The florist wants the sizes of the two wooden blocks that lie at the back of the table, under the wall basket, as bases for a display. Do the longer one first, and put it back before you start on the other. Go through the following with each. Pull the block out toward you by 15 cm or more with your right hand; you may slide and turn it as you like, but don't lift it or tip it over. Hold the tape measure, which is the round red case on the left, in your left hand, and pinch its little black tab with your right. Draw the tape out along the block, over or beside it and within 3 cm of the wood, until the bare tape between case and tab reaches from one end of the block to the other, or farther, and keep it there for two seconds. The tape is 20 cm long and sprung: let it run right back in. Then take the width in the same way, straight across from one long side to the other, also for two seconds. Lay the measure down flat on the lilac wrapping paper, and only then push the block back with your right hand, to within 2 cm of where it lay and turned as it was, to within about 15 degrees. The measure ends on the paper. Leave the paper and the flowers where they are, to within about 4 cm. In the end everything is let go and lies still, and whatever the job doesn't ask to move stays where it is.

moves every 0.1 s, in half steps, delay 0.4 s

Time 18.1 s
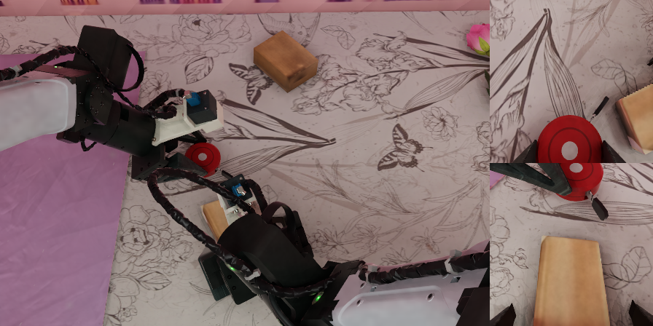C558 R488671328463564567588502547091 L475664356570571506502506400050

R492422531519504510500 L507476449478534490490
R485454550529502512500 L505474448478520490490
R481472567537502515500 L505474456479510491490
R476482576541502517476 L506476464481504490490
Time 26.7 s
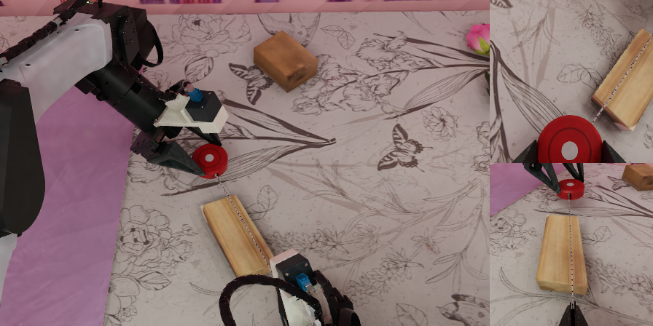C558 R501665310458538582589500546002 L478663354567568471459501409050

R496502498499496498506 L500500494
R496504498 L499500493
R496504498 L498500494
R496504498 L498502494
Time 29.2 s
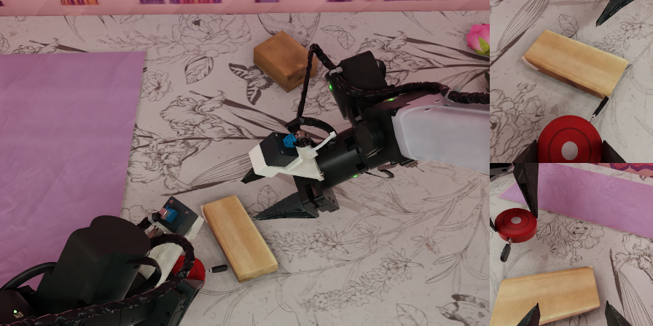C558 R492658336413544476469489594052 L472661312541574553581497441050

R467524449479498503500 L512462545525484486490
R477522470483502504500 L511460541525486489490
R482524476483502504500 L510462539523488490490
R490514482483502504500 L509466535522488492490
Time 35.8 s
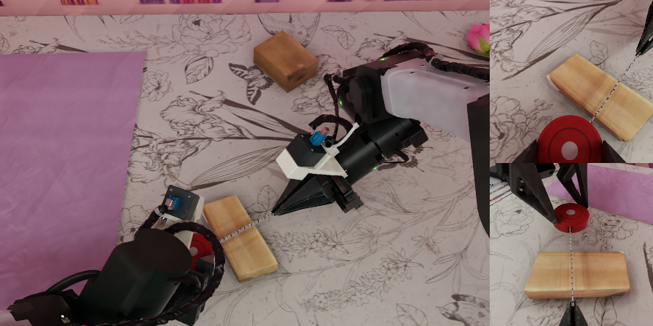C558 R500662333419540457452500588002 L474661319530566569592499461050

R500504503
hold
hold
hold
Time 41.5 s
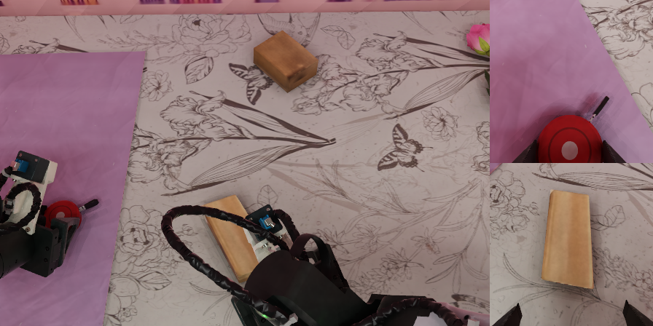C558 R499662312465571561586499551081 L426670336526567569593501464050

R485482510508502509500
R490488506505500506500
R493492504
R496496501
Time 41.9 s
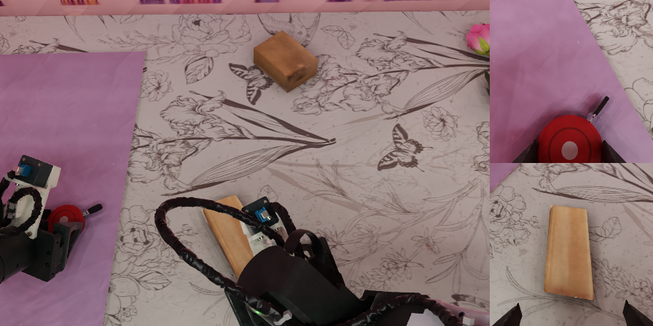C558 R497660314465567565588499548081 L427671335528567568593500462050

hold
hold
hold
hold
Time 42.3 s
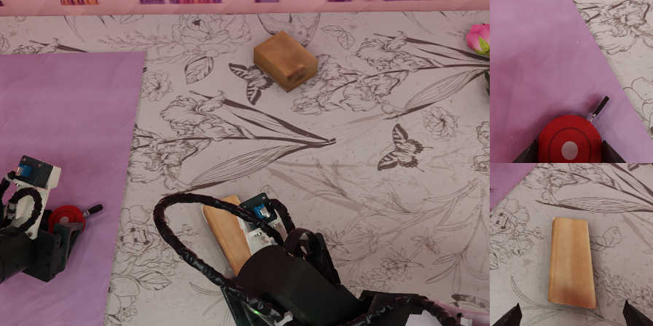C558 R495658315463564567588501547081 L427671335528567568592500462050

R494508511 L499502498500500500528
R487514522 L499502498500500500528
R474534549 L500498500500500500525
R464548568 L500496500
R467558568 L500480500
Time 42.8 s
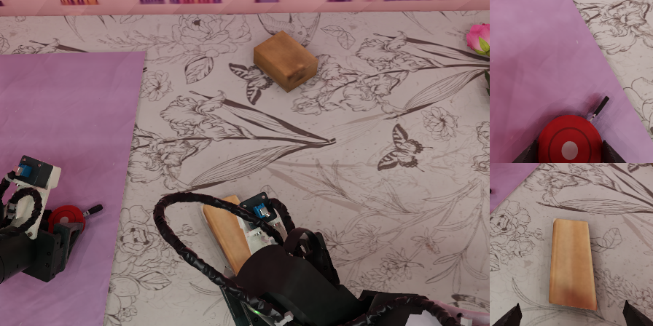C558 R495658315463564568588501547081 L427671335528567568592500462051

R469558553 L499464498
R478538527501494504500 L498444494
R483522514502494506500 L493430492
R491504508502496506500 L487440479498502501500
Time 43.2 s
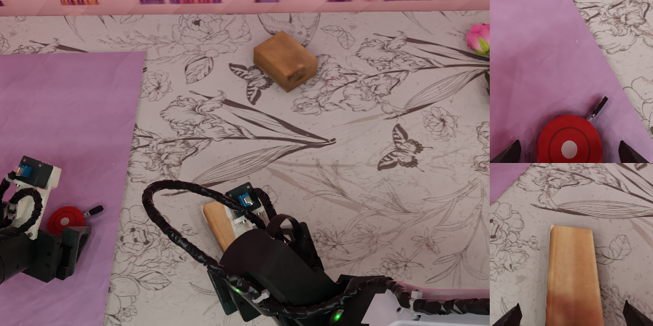C558 R491664322465565568589500546081 L427671335529567568592499462077

R495500507 L483460465496504501500
R501502504 L486486459492506499500
R503506503 L493498464492506499500
R504508502499498498465 L499504474493506498500
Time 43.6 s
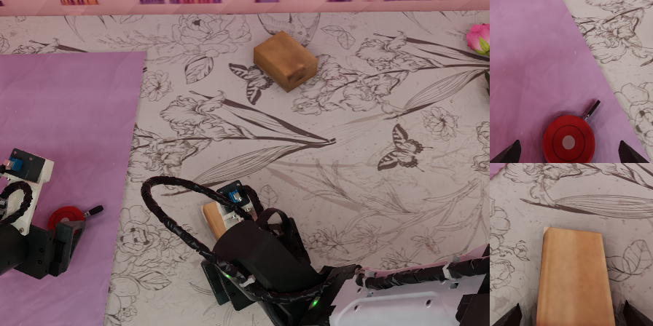C558 R488671326464565567588500547081 L427663334528565570592501462077

R504508502499498498465 L504502483494504500500
R506508500499498498481 L504502489
R504506499499498498494 L502500490
R504506499499500498494 L501500492
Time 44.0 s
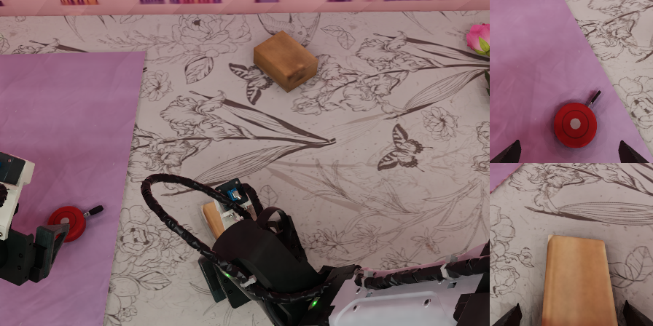C558 R487671327463563568588501547073 L424659330528566570592501461077

R506506498499500498494 L502498493
R513508502499500498504 L502498496
R521510506
R546512516
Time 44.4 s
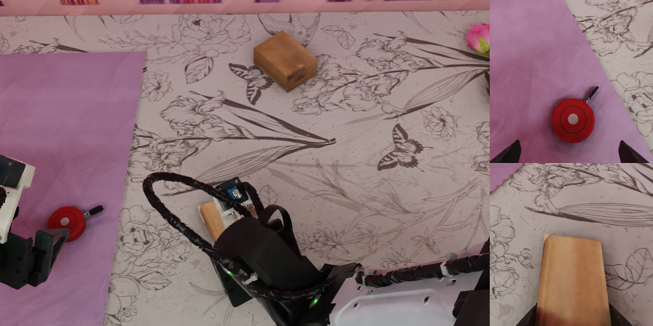C558 R487671327462563568588501548053 L424660329529567568592501460077

R565514523
R588516532498500494490
R607516535495500491490 L500496503
R611516536495498491504 L500496503
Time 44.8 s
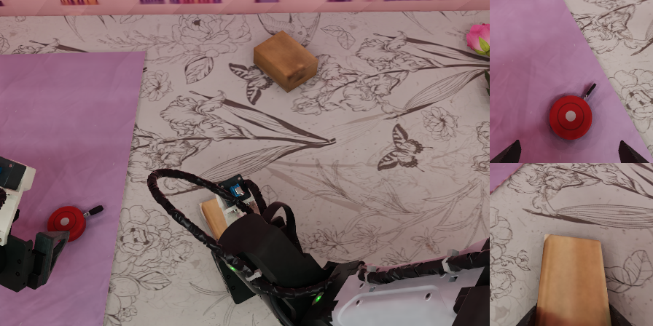C558 R488671329461563568587502548053 L424660328530568568592500460077

R608516533492494491500 L500496503
R601516534492492491500
R597516533492490491490
R593516534493490492490
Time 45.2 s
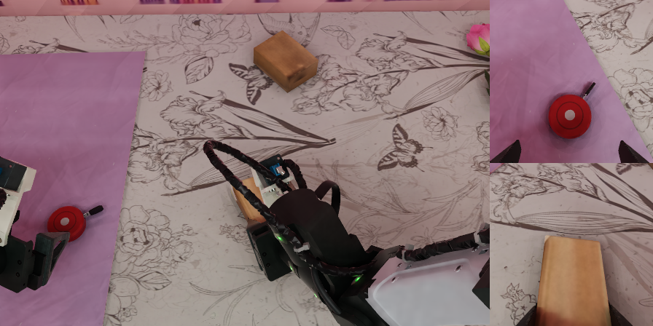C558 R500671337462560570589502546053 L424660328530568567592500460077

R590518534493490492504
R584518539493490492500
R579518546493488492500
R570518556493488492490
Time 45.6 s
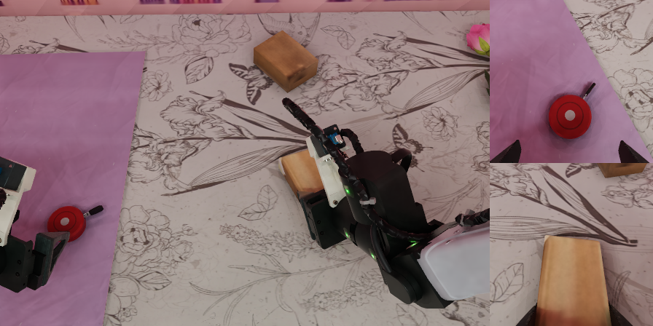C558 R517671347463560570589502545053 L424660328530568567592500460077

R568520560492490494490
R561522564491490492504
R555522566489490494500
R543522571489490494500
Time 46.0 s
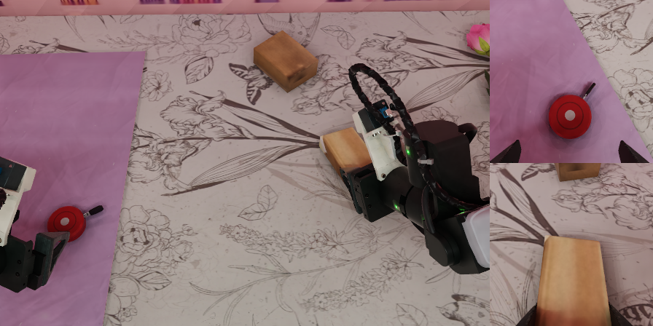C558 R532671357463560571589501546053 L424660328530568567592500460077

R536524575489490496490
R520522578487492498490
R511524580487494498504
R494522579485494497500
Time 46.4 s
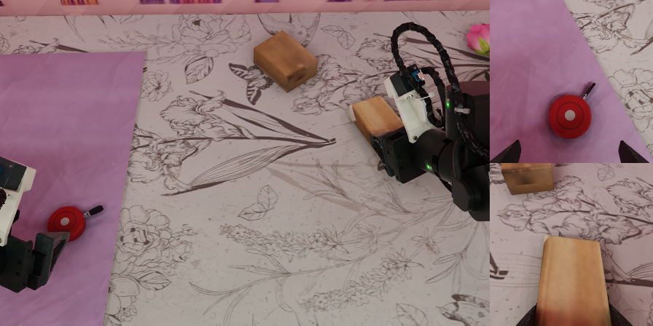C558 R544671372463560571588499547053 L424660328530568567592500460077

R481522579485496497490
R472524569485496497490
R466522558486498499504
R469522535486498499500
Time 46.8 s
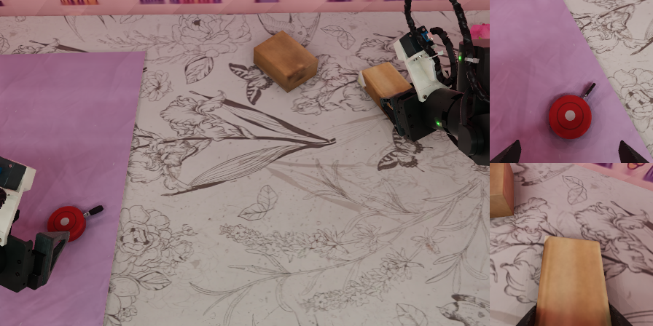C558 R548671389462559571588497548053 L424660328530568568592500460077

R470522518486498499500
R475516498484498500490
R481510490486500499490
R484508485486500499504
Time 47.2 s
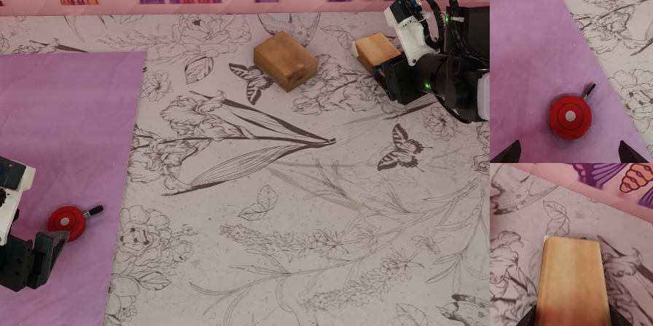C558 R547671404462559571587497549053 L424660328530567568592500460077

R484508485487500500500
R484508485487500500500
R484510485489500499490
R484510485489500499490
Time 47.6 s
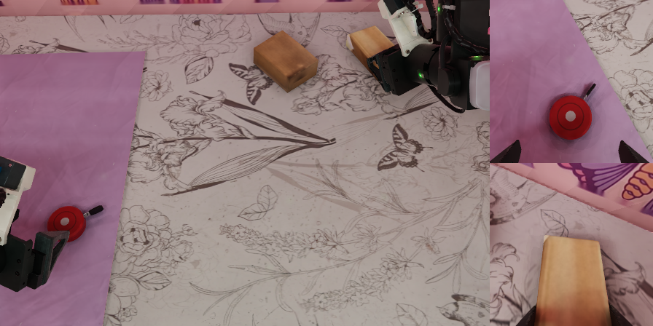C558 R545671407462560570587497549053 L424660328530567568592500460077

R484510485489500499504
R484510485489500499530
R486510483489500499530
R489502491493498501518
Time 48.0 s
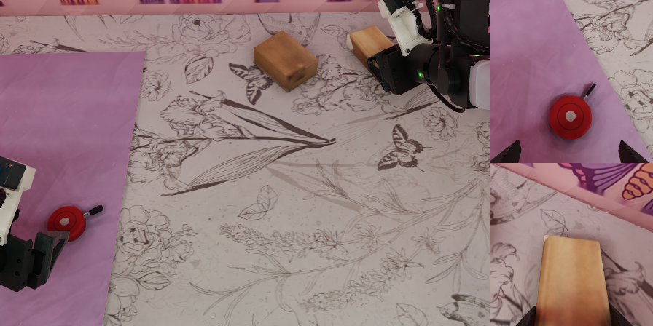C558 R545671407462560570587498549053 L424660328530567568592500460077

R498492501
R505486509
R504484510505500503500
R501472510505500503500
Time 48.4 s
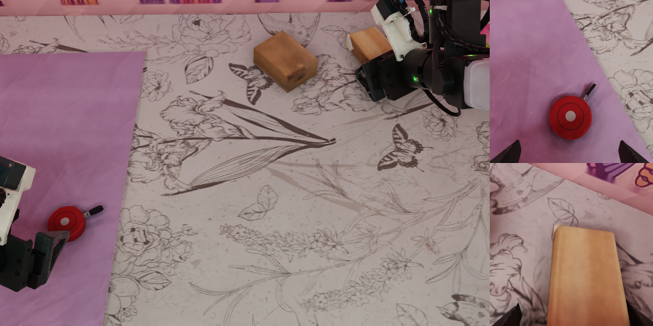C558 R543674405462565566587499550081 L424660328530567568592500460077

R499462508505500503500
R500426506
R500392503
R500358503507498502500
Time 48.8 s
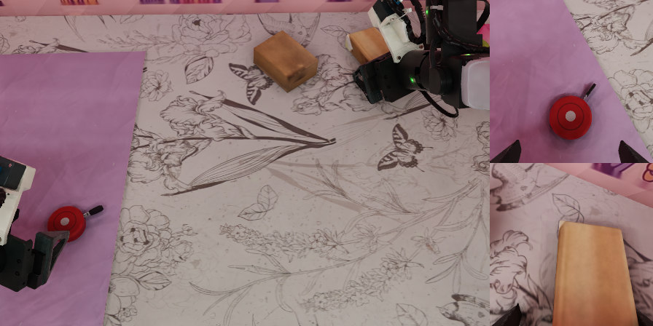C558 R543674404462566565587500550081 L424660328530567568592500460077

R500330506510498502500
R492354499508498501500
R484394487504496502500
R451450468498490501500
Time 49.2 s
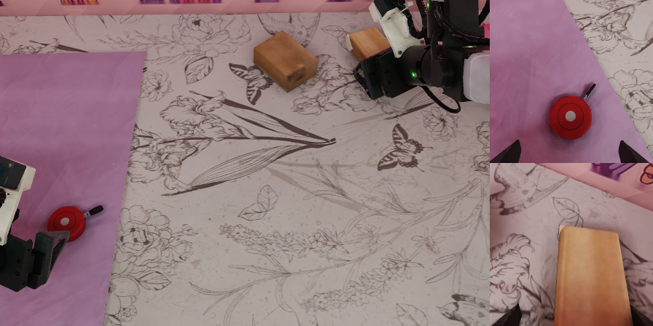C558 R543670404462567564587501550081 L424660328530567568592500460077

R424482458496486501500
R382496446497478500509
R360504439500476500509
R381522444503480500505
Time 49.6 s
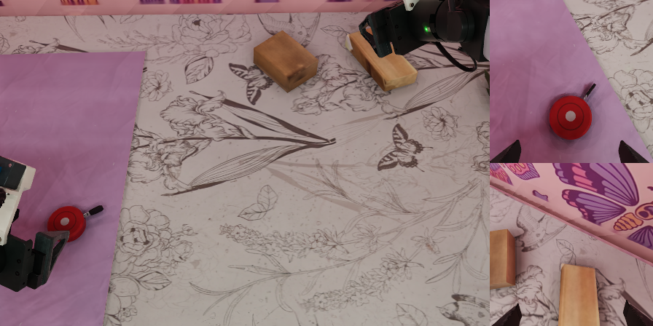C558 R542650406462563568587499550081 L424660328530567568592500460077

R414534461506486500500
R460522484508494501500
R490510504510500502500
R506504510510502502500
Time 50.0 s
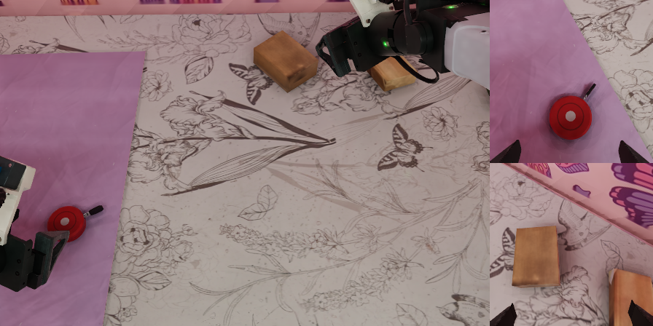C558 R523653398454566559580502560089 L424660328530567568592500460077

R508508506506502500500
R508510503
R508510501
R508512501
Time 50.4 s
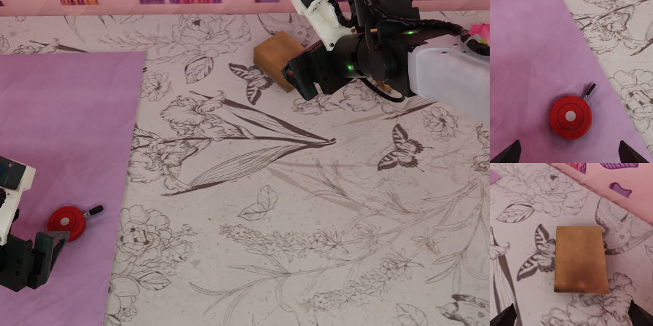C558 R513656394450565557576501565089 L424660328530567568592500460077

R508512501
R508510501
R507506502
R505502503
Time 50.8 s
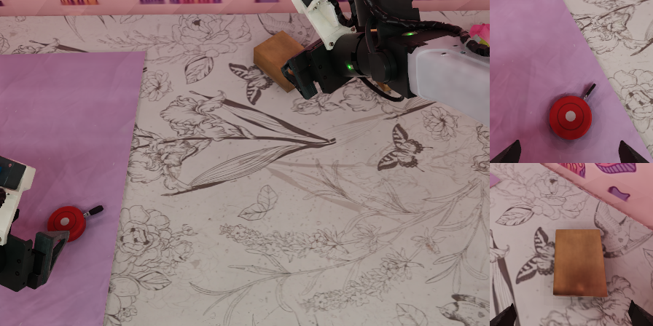C558 R513656394450564558576501564089 L424660328530567568592500460077

hold
hold
hold
hold
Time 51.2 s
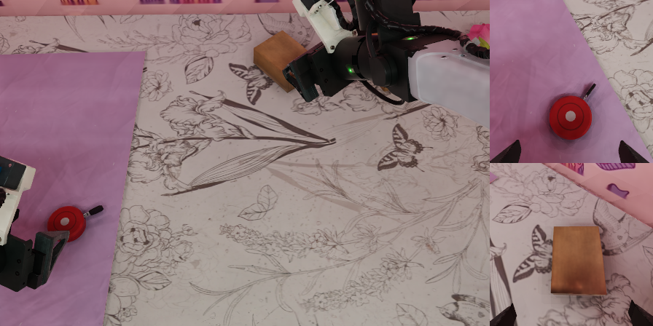C558 R514657394451564559577500564089 L424660328530567568592500460077

R492508509 L502506506
R484516519 L505512512
R467534544 L509532526
R451548566500502500500 L516550537499496498500
R453556562 L513560536
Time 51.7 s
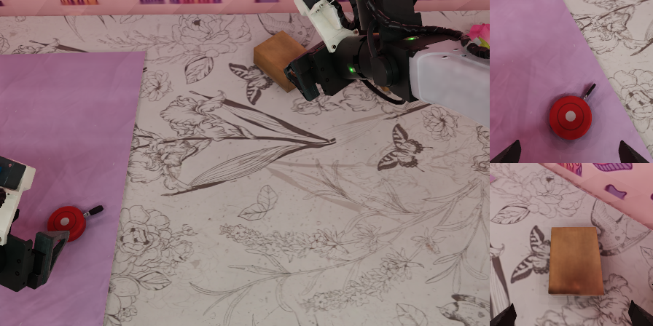C558 R514657395451564559577500564089 L424660328530567568592500460077

R459562541 L507556533503492500500
R469548513 L498542523506492500500
R480528504 L497532508504494502500
R486506502 L496522498
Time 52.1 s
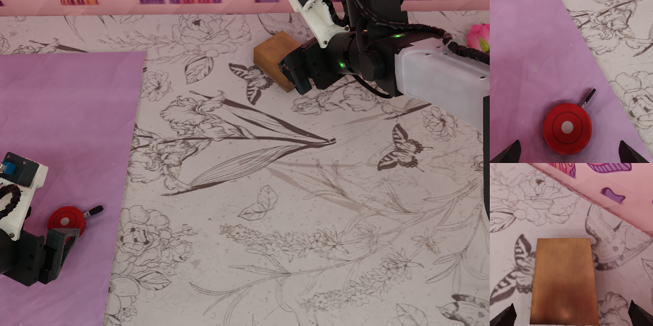C558 R512663403452563561578499563089 L427665332531568566591499458077

R487494503 L498518491
R485492505 L500520487
R485492505 L500524482493496501500
R485492505 L500526479492498499500
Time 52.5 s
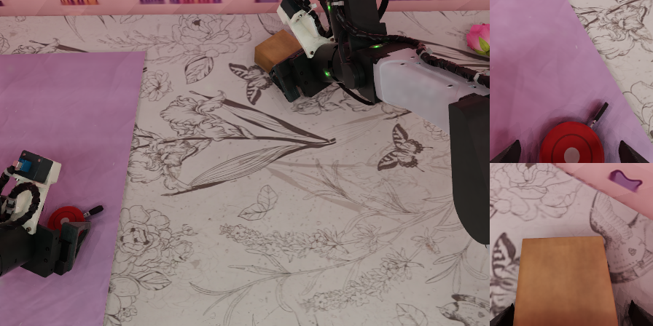C558 R509672406453565560578500562089 L427670336530567568592500460077

R486492502 L500528479492498499500
R487496500 L500524482492498499500
R490500498 L501514489
R493502498 L500504497
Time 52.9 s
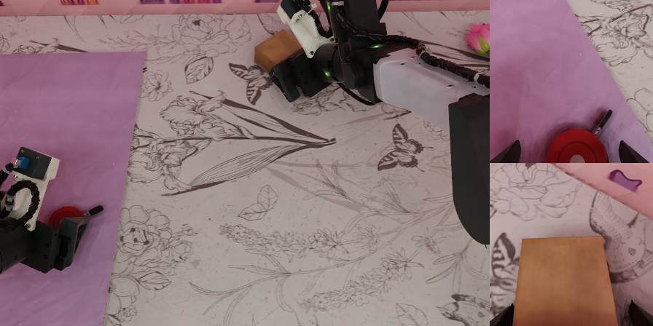C558 R509672406453565560578500562089 L427669338529565570592501461077

R500504497
R503504497
R503504497
hold
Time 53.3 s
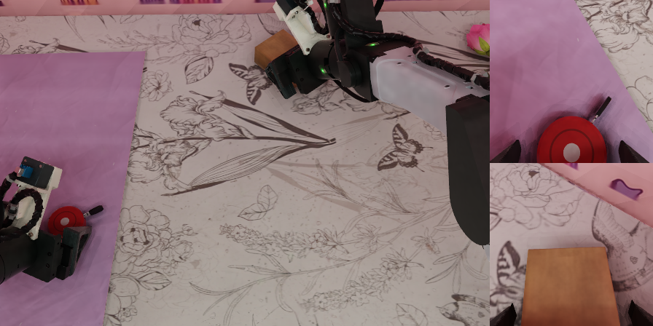C558 R507671407452564560578500563089 L427672335529567568592500461077

hold
hold
hold
hold
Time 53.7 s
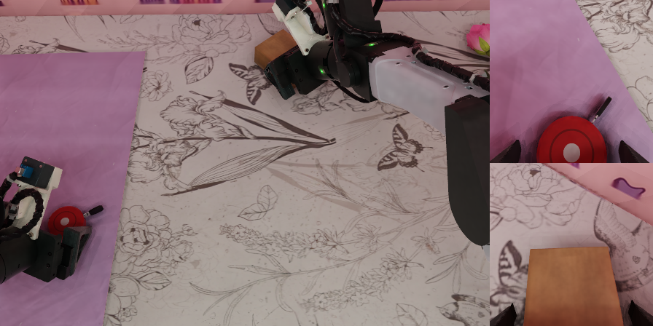C558 R507671406452564560578500563090 L427672335529567568592500462077

R502502499500500500464 L499500498500500500460
R503502500500500500464 L500500500500500500460
R502502499500500500481 L500500500500500500460
R502502499500500500491 L500500500501500502460
R499502498500500500491 L500500500500500500460
R502502499500500500491 L500500500500500500460
R498504489 L500492500
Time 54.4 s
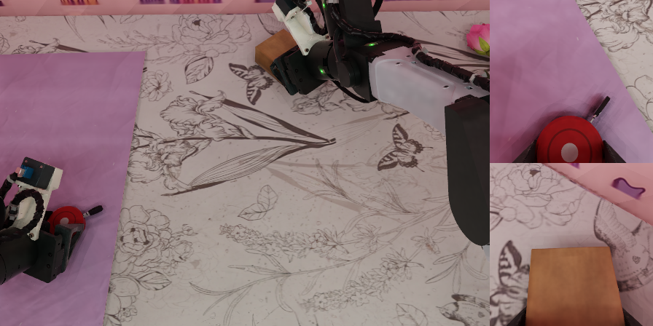C558 R507671406452564560578500563064 L427672335529567568592500461050

R497506479 L500482500
R491508447 L500458500
R485510418 L500434500
R476510386493500495490 L498416504
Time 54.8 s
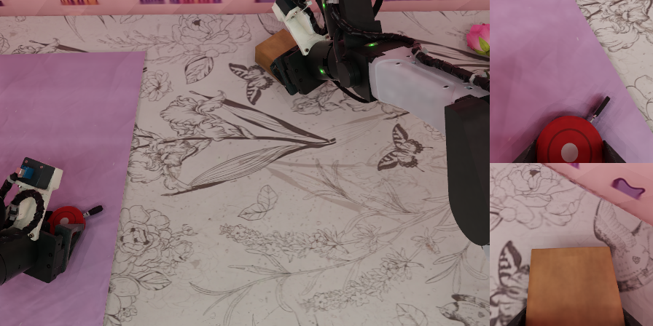C558 R507671407452563560578500562064 L427672335529567568592500462050

R467508373495500497490 L498414507
R464508367493504498490 L500438500
R466508368493510498490 L501462492492500499490
R471508372493516498490 L506482492492506499490
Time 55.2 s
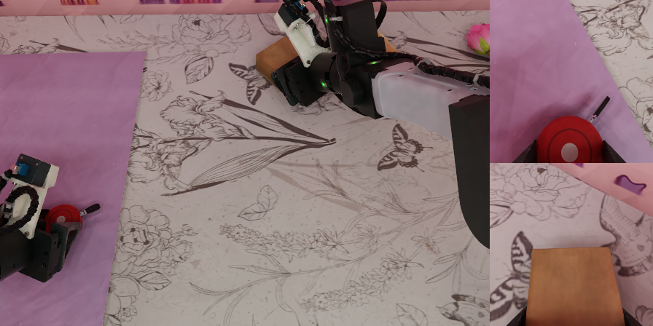C558 R507671400452561562579499562064 L427667334528567569592500462050

R474508372494520500490 L514488498494512500490
R478508374494522500490 L532486512500528500490
R481508374494524500490 L552486521503546500490
R484508377494526500490 L573490527502564499490
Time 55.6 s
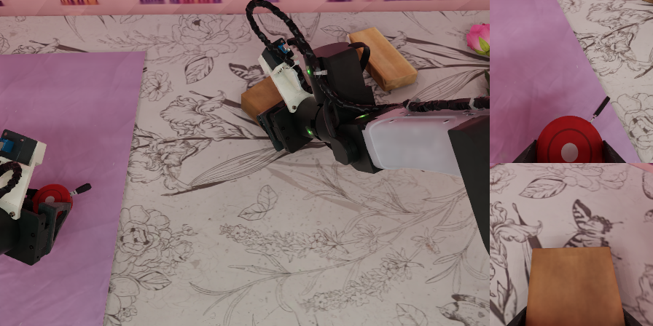C558 R501671379452562562579500561064 L427658335528566569592501462050

R485508376493526498490 L586488526503574497490
R486508377493524498490 L593486525506582498490
R490506379493522498490 L596488520505586496490
R496502398493518498490 L598490516505586496490
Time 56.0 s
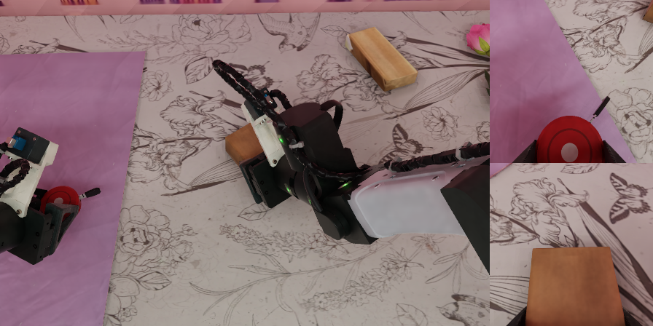C558 R495671358457562566583500555064 L431659336535569563587500451050

R500500418493516498490 L596490510503586495490
R508500451496514498490 L595492503500586494490
R513498473496512498490 L594492498499586493490
R515498487496508498529 L593494494496586493490
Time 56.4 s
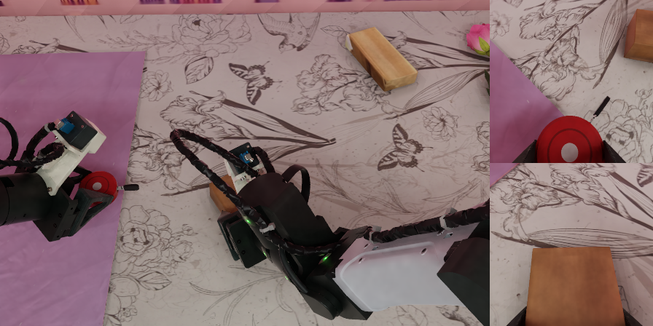C558 R489671338461562568587500549064 L443660343555570547564501423050

R515498493496506498529 L590494488493586492490
R510484496497504497519 L588494482491586492490
R501460502 L584492478488584492490
R497424505 L573490469485576492490
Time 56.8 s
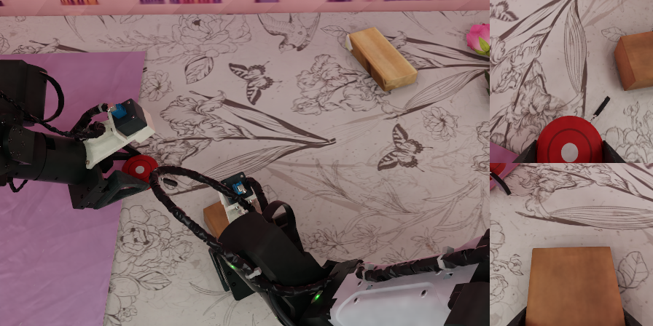C558 R488671329464563569589501546068 L456661349568570523529504404050

R494392508507502505500 L564490461482570492490
R484388522513502509500 L542486453479552491490
R478400530520502511500 L525482452478536493490
R474436543530500514500 L509480450476520494490
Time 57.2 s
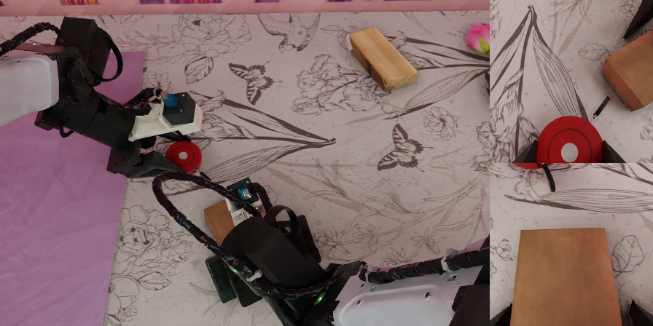C558 R491673328467567567589500545091 L471662355570571497487508401050

R472456556538500517500 L503478458479512494490
R466464564544500520485 L503480463481506493490
R471480562543500519485 L504484468481504493490
R477490556534502515492 L505484472482502494490
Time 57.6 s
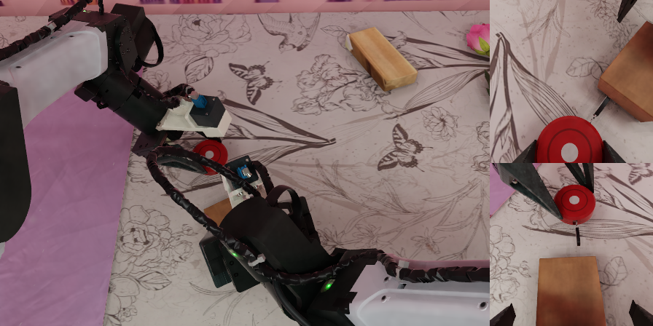C558 R490661329464562570590502544091 L478664355566572479463508408050

R479492552527502513500 L505484472483502493490
R481488543520502511500 L505486475483500493490
R483484536516502510500 L504486478485500495490
R482470531515502511500 L501490483489500496490
